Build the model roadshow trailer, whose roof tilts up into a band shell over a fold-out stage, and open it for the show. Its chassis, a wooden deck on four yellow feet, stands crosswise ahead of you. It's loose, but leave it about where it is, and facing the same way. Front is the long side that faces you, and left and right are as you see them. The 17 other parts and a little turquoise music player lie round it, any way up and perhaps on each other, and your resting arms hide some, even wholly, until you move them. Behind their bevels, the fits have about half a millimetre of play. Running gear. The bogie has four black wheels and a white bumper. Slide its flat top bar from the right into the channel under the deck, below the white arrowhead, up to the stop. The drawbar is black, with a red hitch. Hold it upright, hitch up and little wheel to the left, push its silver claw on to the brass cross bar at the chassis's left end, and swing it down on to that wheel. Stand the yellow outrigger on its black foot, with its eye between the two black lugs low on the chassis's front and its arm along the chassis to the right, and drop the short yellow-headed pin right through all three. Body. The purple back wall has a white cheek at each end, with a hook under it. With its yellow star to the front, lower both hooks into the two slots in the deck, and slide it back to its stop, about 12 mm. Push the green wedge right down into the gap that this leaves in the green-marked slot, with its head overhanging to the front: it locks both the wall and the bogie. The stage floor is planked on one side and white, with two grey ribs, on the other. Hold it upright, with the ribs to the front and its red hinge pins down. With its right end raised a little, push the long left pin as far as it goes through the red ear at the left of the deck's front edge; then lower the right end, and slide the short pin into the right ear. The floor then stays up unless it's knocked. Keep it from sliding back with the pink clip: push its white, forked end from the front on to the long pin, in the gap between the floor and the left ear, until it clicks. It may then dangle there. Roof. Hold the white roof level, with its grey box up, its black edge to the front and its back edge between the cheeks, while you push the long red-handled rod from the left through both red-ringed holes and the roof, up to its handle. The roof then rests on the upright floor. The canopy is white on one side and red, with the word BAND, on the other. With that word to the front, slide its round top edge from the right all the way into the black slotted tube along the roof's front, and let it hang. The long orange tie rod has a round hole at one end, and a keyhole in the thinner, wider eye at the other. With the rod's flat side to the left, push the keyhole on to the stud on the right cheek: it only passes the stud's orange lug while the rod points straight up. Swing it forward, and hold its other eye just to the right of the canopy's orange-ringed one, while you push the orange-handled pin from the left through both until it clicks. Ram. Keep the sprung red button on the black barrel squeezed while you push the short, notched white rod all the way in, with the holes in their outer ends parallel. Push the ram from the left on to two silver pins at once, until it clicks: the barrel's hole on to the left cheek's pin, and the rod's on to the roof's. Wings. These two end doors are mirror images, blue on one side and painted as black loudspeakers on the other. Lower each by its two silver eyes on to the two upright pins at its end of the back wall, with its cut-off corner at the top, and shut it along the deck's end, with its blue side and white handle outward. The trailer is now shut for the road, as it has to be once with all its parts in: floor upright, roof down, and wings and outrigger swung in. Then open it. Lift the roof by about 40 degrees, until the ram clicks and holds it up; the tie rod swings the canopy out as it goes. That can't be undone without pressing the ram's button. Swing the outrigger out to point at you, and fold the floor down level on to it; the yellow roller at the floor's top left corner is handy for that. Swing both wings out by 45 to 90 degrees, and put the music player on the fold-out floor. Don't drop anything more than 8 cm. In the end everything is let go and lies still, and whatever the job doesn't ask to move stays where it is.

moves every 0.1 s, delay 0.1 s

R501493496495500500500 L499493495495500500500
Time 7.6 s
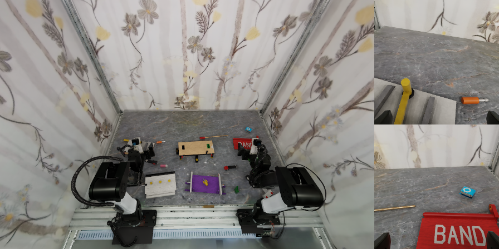C551 R591697373498521598600503502095 L435702373497528596599486507095

R501487492489500500500 L498486490490501501500
R501472484480500499500 L497468481481502502500
R501469478469500498500 L497460475473503503500
R501480468457500498500 L497466465462504503500
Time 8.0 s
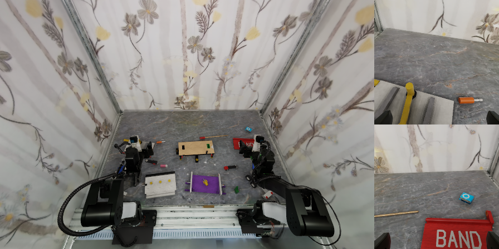C551 R590684371497522597600503502095 L434691371497532595599488507095

R502497459446500498500 L498482454451505503500
R501501450440500498500 L498492444444506503500
R501492444440499497500 L498484437443506503500
R501483440441499497500 L498473433445506503500
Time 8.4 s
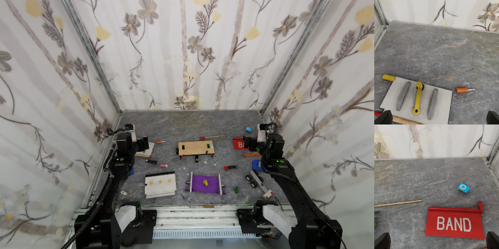C551 R590669367497555583600502502095 L432673365498560580600494508095

R501483437441499497500 L499471431445507503500
R501492437446499497500 L500483433450506502500
R501499439453499497500 L501492436456505502500
R502510448465499498500 L502505447467504501500
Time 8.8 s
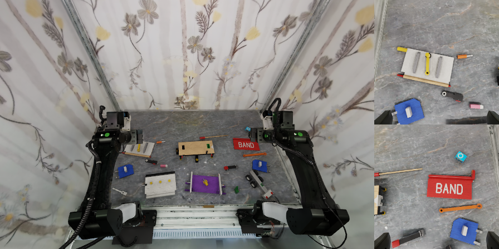C551 R591657357499585553600501502095 L431658354499586551600499504095

R501512461477499498500 L501508461478502500500
R501510474486499498500 L501508474487502500500
R501505484492499499500 L500504485493501500500
R501502491495499499500 L500501491496501501500
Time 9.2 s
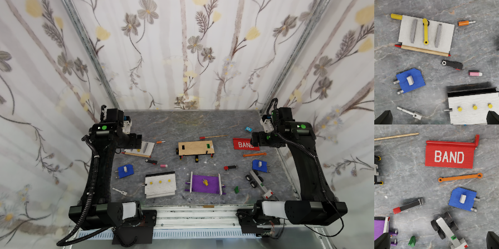C551 R591659350499593538600500501095 L432660346500593536600499503095

R500501494497499499500 L499499494
R500500496 L499499495
R501500497 L499499496
R501500497 L499498497
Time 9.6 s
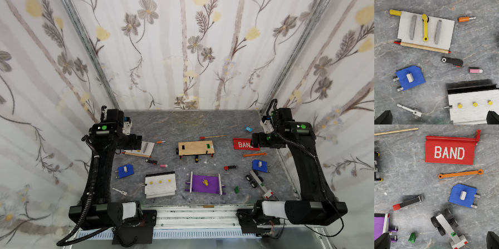C551 R591660348499593536600500501095 L432661345500594535600499502095

R500500497 L499498497
R500500497 L499498497
R501500497 L499498497
R501500497 L499498497
R501500497 L499498498
R500500497 L499498499
R500500497
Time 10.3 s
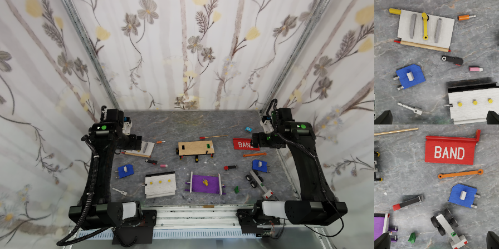C551 R591660348499593536600500502095 L432660344500594534600499502095

R501500497
R501499498
R500499498
hold
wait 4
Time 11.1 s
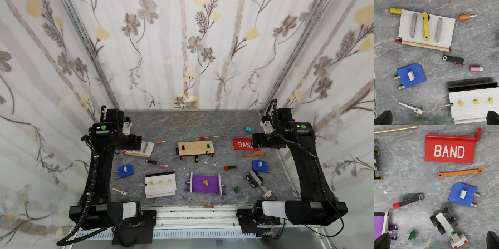C551 R591660348499594535600500502095 L432660344499594533600500502095

hold
hold
hold
hold
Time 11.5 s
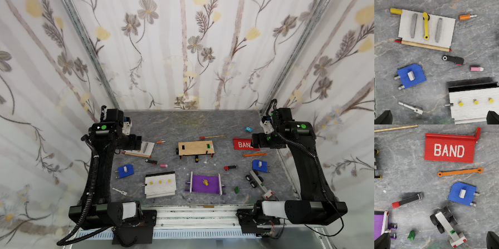C551 R591660348500594534600500502095 L432660344499594533600500502095

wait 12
R512510482499494500492 L507505503504507497500
R524520464499488499492 L514510506508514495500
R531537447498483500491 L525518510513524492500
R528543443499477500495 L533520514519531490500
R522549447500472501494 L539518519523536488500
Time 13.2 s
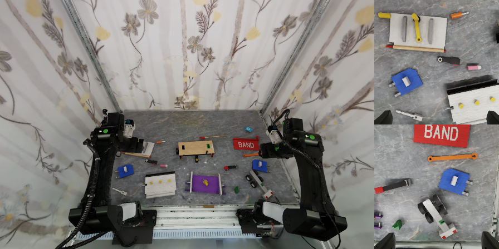C551 R602669332499595530600498509083 L436667344509592537599496485095

R520553452501470501500 L541515523526539487500
R517556454502468501494 L542513525528541486500
R515557456503467501495 L544512524529541486500
R511556461504467501493 L545510522530542485500
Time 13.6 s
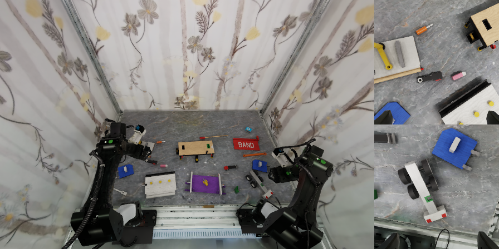C551 R611688314492597524596502526075 L446677349535582545587490451095

R508555465504468500500 L546508521530543485500
R501546477505473500495 L542505519528539486500
R497538485505478499500 L538506515525535487500
R493528496505484499500 L528499509519524490500
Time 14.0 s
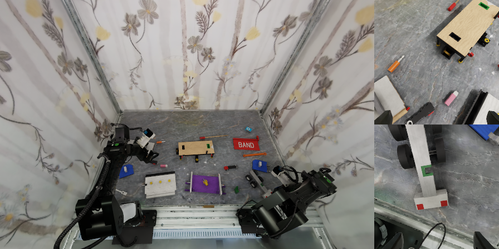C551 R615703303486597522589502546068 L456683354559568543563494423095

R490524501504489500500 L519494504514516492500
R491520504503494501500 L513491501509510494500
R491518504503497502500 L511494498505507495500
R492512504503499502500 L509497497503505495500
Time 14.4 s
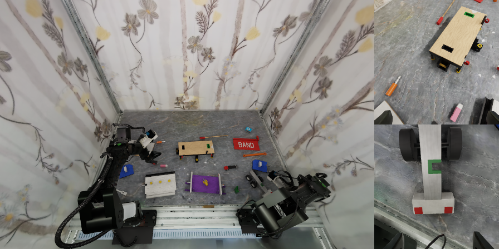C551 R615710303487597522584499554068 L459682356566562544555501417095

R491508502502500503500 L508498497502504496500
R491505502502500504500 L508498497502504496500
R489504501502500504500 L508499496501504496500
R489504500501500505500 L508499496501504495500
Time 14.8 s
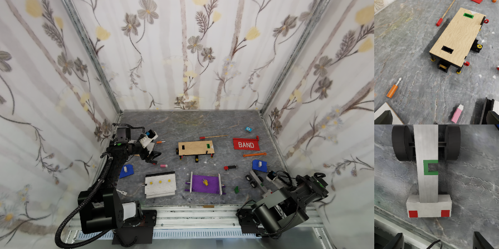C551 R615711304488597523584497555068 L459681356566561544555501416095

R488504500501500505500 L508499496501504495500
R488504500501500505500 L508499496501504495500
R488504500501500505500 L508499496501503496500
R488504500501500505500 L508499496501503496500
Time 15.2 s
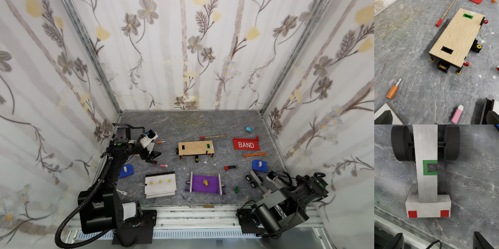C551 R615711304488597523583497555068 L459681356566561544554502416095

R488504500501501505500 L508499496500503496500
R489503500501501505500 L508500495500503496500
R490502500502501505500 L507500495500503496500
R490502500502501504500 L507500495500503496500
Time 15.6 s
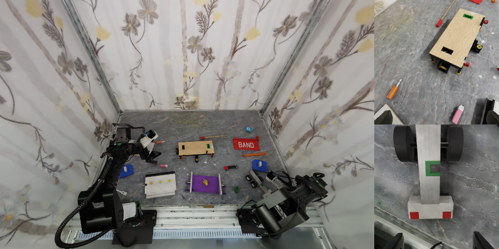C551 R615711304488597523583498555068 L459681356566561544554502416095

R491502500501501504500 L507500495500503496500
R490502500501500504500 L507500495500503496500
R491502500501501504500 L507500495500503496500
R491502500501501504500 L507500496500503496500
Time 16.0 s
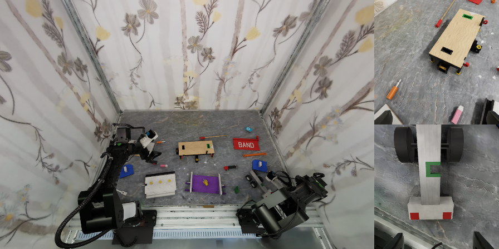C551 R615711304487596523583498555068 L460681356567560544554501416095

R491502500501501504500 L506499497500502497500
R491502500501501504500 L504498499
R491502500501501504500 L502498499
R492501500501501504500
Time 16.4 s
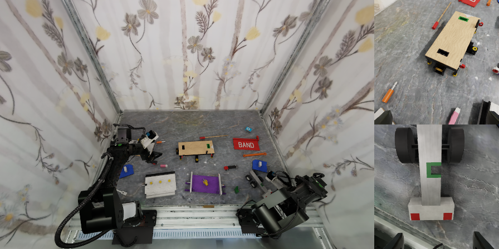C551 R614711304486596523583498555068 L461681355569559542552500415095

R494500499501501503500
R496500499
R496500499
R497500499
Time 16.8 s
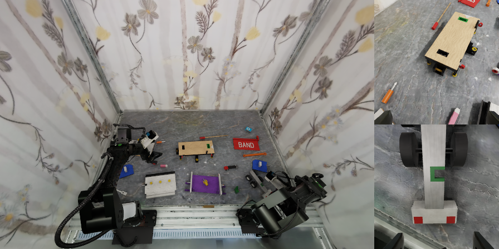C551 R613712304485596524583499555068 L461681355569559542552500415095

R497500499
R494495503505501505483
R492489507511501509483
R490489510513500511478
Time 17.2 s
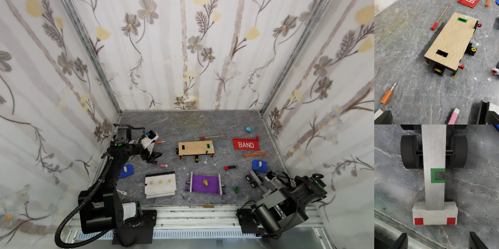C551 R612711304484595527584499554056 L461681355569558542552500415095

R490491512513499509486
R492492513512498507493
R495493510509498505500
R495498508506499503500
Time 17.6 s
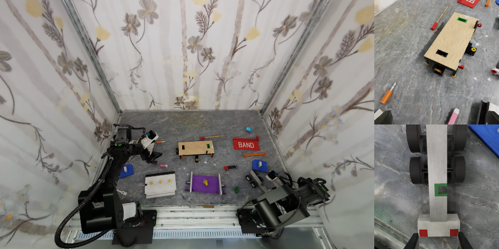C551 R610710307475589538584501554038 L461681355569558542552500415095

R495501506504499502500
R495504506
R497505505
R499503504
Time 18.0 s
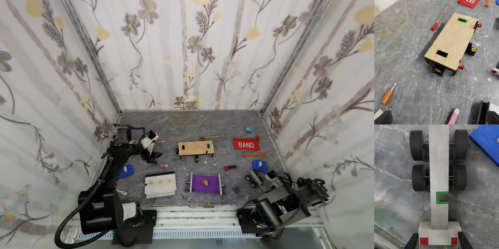C551 R608711309473588539583501556038 L461681355569558542552500415095

R501501502
R501500502
hold
hold
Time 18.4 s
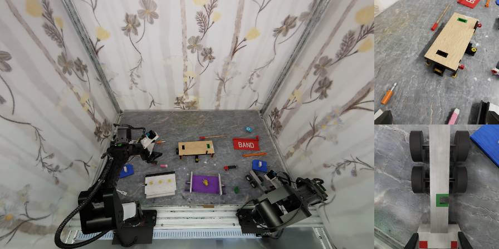C551 R608711309473588540583500556038 L461681355569558542552500415095

R499504504
R497509506
R496514508
R498514508
R501513508
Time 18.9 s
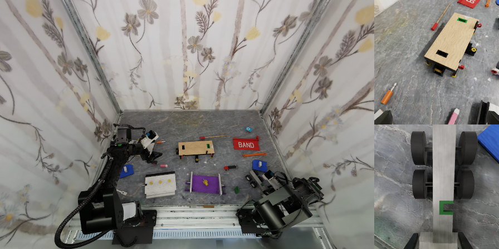C551 R606715310472588539582501557038 L461681355569558542552500415095

R503509507
R502508506
R502507506
R500508506
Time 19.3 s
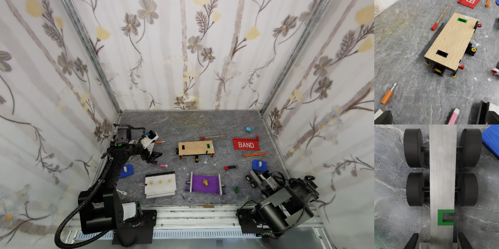C551 R606717312473588540583500556038 L461681355569558542552500415095

R500507505500501500500
R501506505
R501505505
R502504503
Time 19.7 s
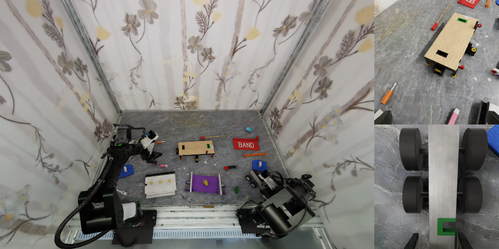C551 R605719313473588540583500556038 L461681355569558542552500415095

R501503502
R502501501
R501501501
hold
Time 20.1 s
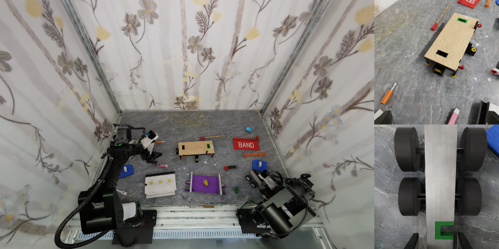C551 R606720313473588540583500556038 L461681355569558542552500415095

R501501501500501501488
R501501501500501501488
R500501501500501501494
hold
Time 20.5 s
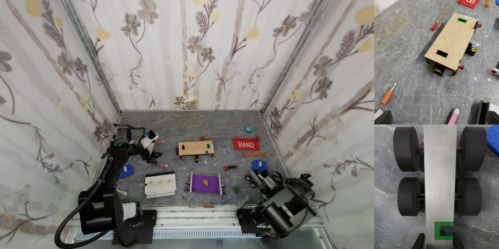C551 R606720313473588540583500556027 L461681355569558542552500415095

hold
hold
hold
hold
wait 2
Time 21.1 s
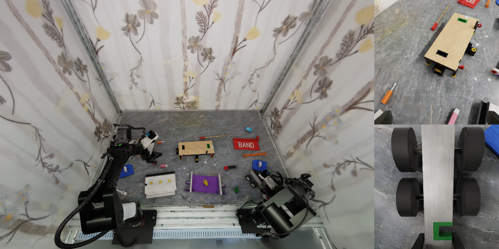C551 R606720314473588540583500555026 L461681355569558542552500415095

hold
R500500500500500500484
R500500500500500500484
R500500499500499500487
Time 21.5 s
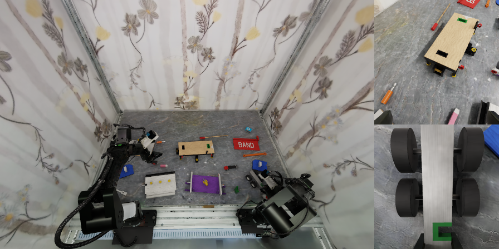C551 R606720314473588540584500555024 L461681355569558542552500415095

R500500499500500500487
R500500499500500500487
R500497499
R500495499
R500485499
R500475500
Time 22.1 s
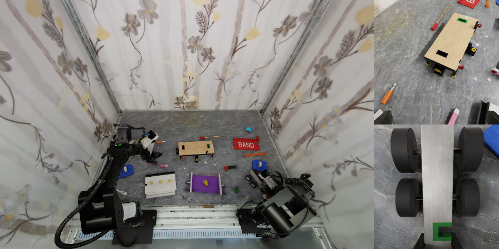C551 R605720314473587540584501555023 L461681355569558542552500415095

R502470500
R503469501
R500479499
R498487498
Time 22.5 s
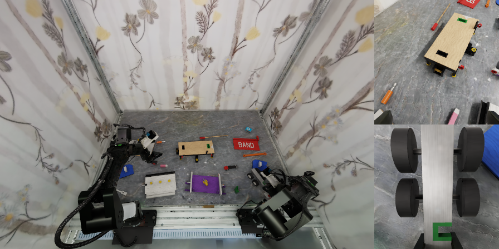C551 R606713314474588541583499555023 L461681355569558542552500415095

R498492498
R500493499
R502493500
R503493501
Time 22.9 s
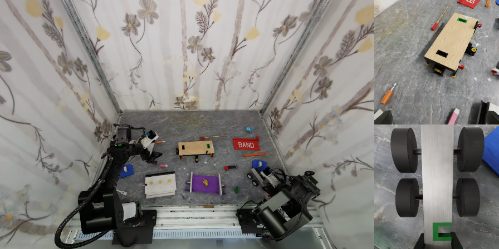C551 R605712313472587540583502555023 L461681355569558542552500415095

R503493501
R503493501
R503493501
R503493501
R503493501
R503494501
R503496501
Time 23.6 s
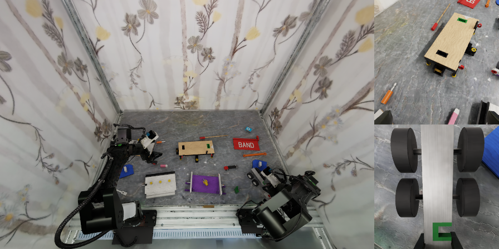C551 R606711314473587540583501555023 L461681355569558542552500415095

hold
hold
hold
R496492523500492498490
R491486546499485496490
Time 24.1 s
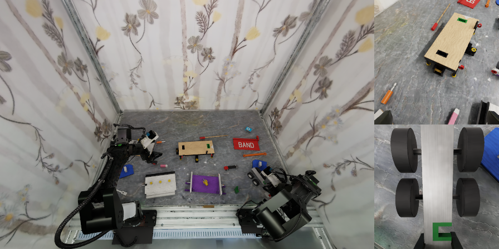C551 R605710315472588539582501557023 L461681355569558542552500415095

R486481568498477494490
R488482577498478492490
R487486580498477491490
R486489581499475490490
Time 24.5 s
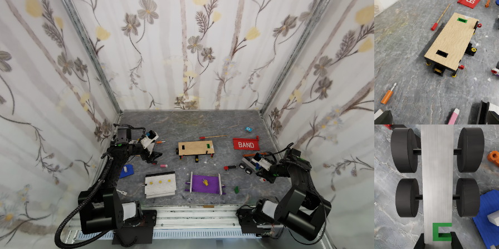C551 R597704337463590524558502581023 L461681355569558542552500415095

R482491580500472489490
R478495579500468489490
R471506571499465489490
R466515563497462488490
